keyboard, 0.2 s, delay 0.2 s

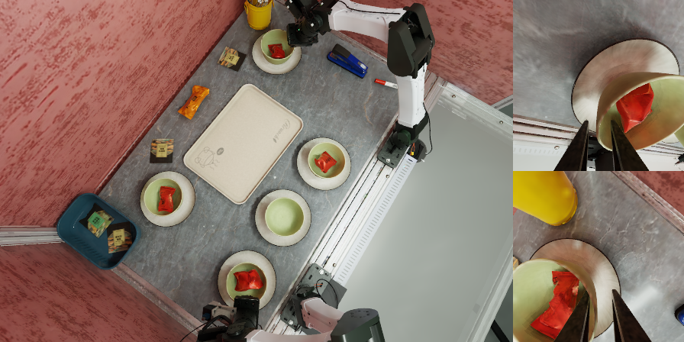R 135 869 651, -20 92 34, 97 14 19, 30. L -27 862 -219, 4 99 16, 7 -16 98, 31. Camera 930, 0 98 20, 100 0 0

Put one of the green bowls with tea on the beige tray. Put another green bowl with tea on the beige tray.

L> x1
